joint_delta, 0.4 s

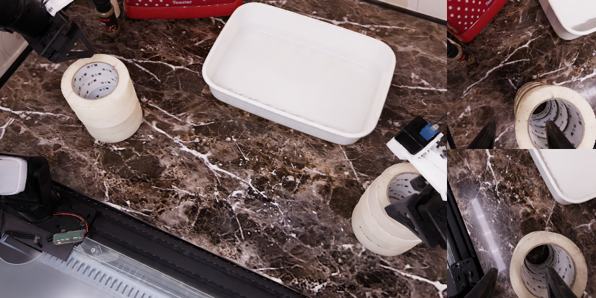R joints -4 61 61 -81 -30 -72, 187 -249 194, 21 47 -86, 91 -42 -1, 50. L joints 16 63 61 -66 20 38, 244 318 190, 44 -22 -87, -43 -90 1, 50. Camera -86 -96 717, 41 18 -89, 40 -92 0

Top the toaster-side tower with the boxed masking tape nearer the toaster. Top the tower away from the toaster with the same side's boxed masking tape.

R500500500496499500501 L491504513490480492501
